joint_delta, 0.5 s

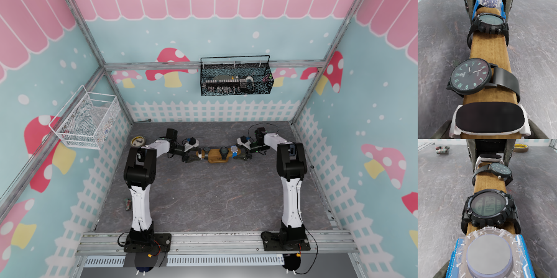R joints 4 137 101 -53 -71 -89, 435 -113 68, -7 94 -33, 100 7 0, 65. L joints -9 125 84 -27 63 64, 426 92 69, 3 -91 -42, -100 -5 3, 64. Camera -112 34 888, 62 0 -78, -1 -100 0

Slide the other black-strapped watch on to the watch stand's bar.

R502508503502500500488 L500501500500500500488
